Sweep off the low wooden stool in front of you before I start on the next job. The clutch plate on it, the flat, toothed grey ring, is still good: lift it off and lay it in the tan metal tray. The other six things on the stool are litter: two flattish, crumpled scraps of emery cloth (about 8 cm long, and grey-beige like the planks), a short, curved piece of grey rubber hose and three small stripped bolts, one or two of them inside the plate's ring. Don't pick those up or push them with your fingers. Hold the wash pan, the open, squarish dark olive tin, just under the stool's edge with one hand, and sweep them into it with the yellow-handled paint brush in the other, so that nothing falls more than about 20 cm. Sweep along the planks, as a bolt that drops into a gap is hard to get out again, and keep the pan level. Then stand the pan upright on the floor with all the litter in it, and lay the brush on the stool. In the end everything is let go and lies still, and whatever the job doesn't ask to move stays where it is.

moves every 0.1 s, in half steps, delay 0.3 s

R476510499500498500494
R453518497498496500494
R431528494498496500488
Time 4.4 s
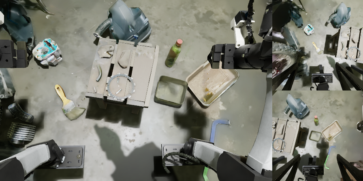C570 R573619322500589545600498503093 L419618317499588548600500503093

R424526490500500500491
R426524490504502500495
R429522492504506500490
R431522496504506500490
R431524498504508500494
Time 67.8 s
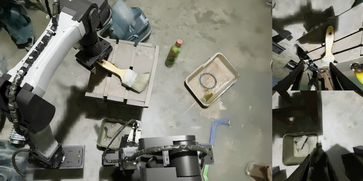C570 R508717271509587549597503477041 L475649325510599493559499580064

L498500496
L498500496
L498500496
L498500496
L498500496
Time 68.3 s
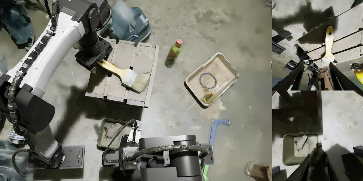C570 R508716271509587549597503477041 L475648325510599493559499580064

L498500496
L498500496
L498500496
L498500496
L498500496
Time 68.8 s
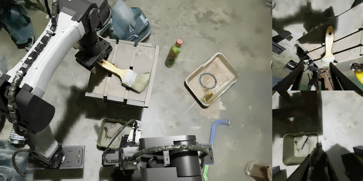C570 R508716271509587549597503477041 L475648325510599493559499580064

L498500496
L498500496
L498500496
L498500496
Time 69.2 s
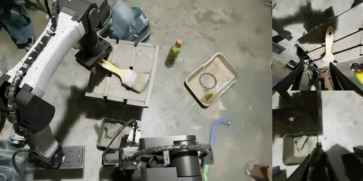C570 R508716271509587549597503477041 L475648325510599493559499580064

L498500496
L500500496
L500500496
done
